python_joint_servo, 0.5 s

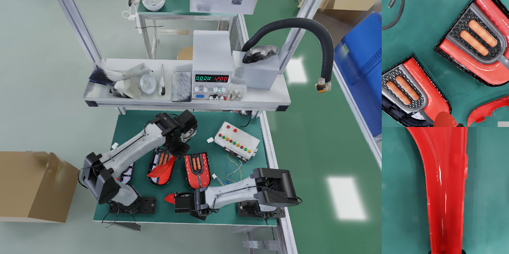R joints 93 97 52 -45 7 22, 5 -14 17, 12 -1 -99, 94 -33 12, 19. L joints -45 84 77 -77 2 -5, 187 86 180, 5 -9 -99, -65 -76 3, 18. Camera -147 31 971, 50 1 -86, 2 -100 1
right.servo_j([1.625, 1.701, 0.904, -0.789, 0.123, 0.387])
right.gripper.move(0.019)
left.servo_j([-0.784, 1.471, 1.347, -1.346, 0.033, -0.080])
left.gripper.move(0.018)

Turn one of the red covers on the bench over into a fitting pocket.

right.servo_j([1.625, 1.701, 0.917, -0.792, 0.125, 0.377])
right.gripper.move(0.012)
left.gripper.move(0.013)
